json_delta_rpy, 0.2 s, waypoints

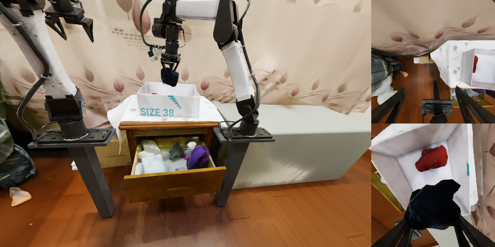R 291 -12 442, 10 4 -99, 93 -35 8, 65. L 270 360 564, 46 1 -89, 2 -100 0, 92. Camera -410 9 548, 86 -14 -49, -13 -99 7

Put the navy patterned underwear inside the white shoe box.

{"right": {"position": {"x": 19.1, "y": 2.7, "z": -61.9}, "rotation": {"roll": -3.2, "pitch": 7.4, "yaw": 6.0}, "grip": 0.66}, "left": {"position": {"x": 0.2, "y": 0.0, "z": 0.3}, "rotation": {"roll": 0.0, "pitch": -0.1, "yaw": 0.0}}}
